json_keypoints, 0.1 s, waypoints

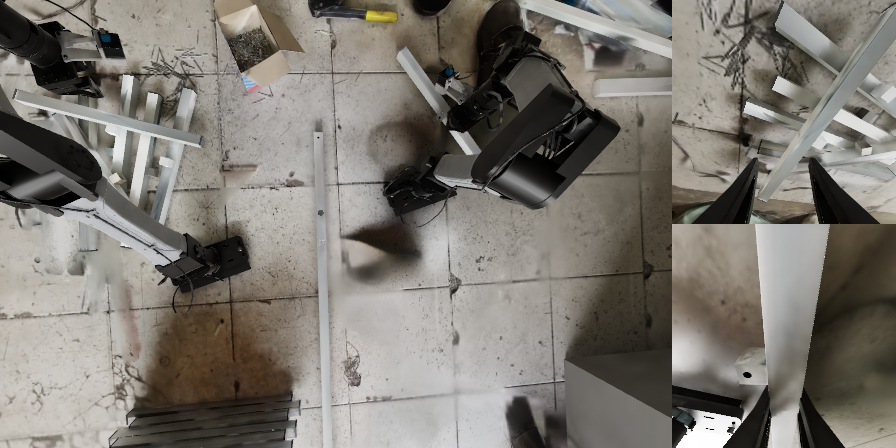R 126 -432 38, -2 1 -100, 30 -95 -1, 25. L 429 343 137, 2 1 -100, -100 7 -1, 52. Camera -2 5 708, -3 -7 -100, -33 -94 8
{"right": {"points": [128.7, -432.9, 158.0, 119.8, -411.0, 38.3, 133.0, -453.6, 37.8]}, "left": {"points": [426.8, 341.1, 256.9, 392.6, 345.1, 136.4, 464.7, 340.3, 137.5]}}

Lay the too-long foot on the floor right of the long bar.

{"right": {"points": [125.4, -432.2, 138.0, 121.3, -422.0, 18.1, 127.3, -441.1, 17.9]}, "left": {"points": [421.3, 366.1, 255.4, 380.5, 383.9, 138.2, 451.2, 368.7, 133.7]}}
